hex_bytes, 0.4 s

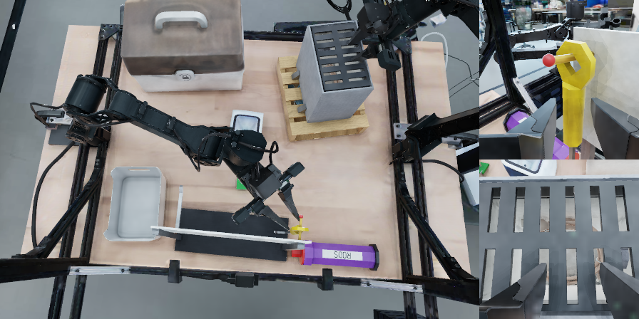R 268 690 459, -54 84 -7, -11 1 99, 39. L 104 706 65, 64 14 -76, -77 3 -64, 27. Camera 942, 0 96 27, 100 0 0

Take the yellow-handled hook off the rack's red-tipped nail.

8097FB7FF8008008008357EF8088B87F28057FEB7A
